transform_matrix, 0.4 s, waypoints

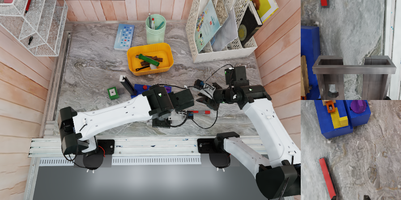R 206 -199 126, 22 52 -82, 92 -39 0, 26. L 115 -25 159, 5 -9 -99, -99 8 -5, 58. Camera -18 20 808, 30 1 -95, -1 -100 -1
right matrix: 0.322 0.920 0.223 0.206 0.758 -0.392 0.521 -0.199 0.567 0.001 -0.824 0.126; gripper: 0.026
left matrix: -0.088 -0.995 0.047 0.115 -0.993 0.084 -0.089 -0.025 0.084 -0.054 -0.995 0.159; gripper: 0.058

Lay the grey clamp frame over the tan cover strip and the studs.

right matrix: 0.321 0.921 0.222 0.206 0.759 -0.390 0.521 -0.199 0.566 0.001 -0.824 0.126
left matrix: -0.161 -0.986 0.041 0.208 -0.983 0.156 -0.101 0.007 0.093 -0.057 -0.994 0.202; gripper: 0.052
